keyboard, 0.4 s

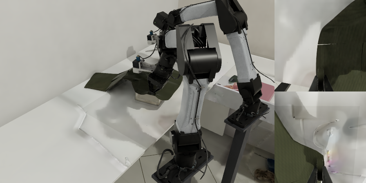R 125 590 1156, -20 96 19, 63 -2 78, 9. L 59 571 853, -30 94 15, 46 1 89, 9. Camera 687, 0 56 83, 100 0 0

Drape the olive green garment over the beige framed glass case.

R> d7 f3 s4 i1 j2 x9 L> d10 f29 w3 x9
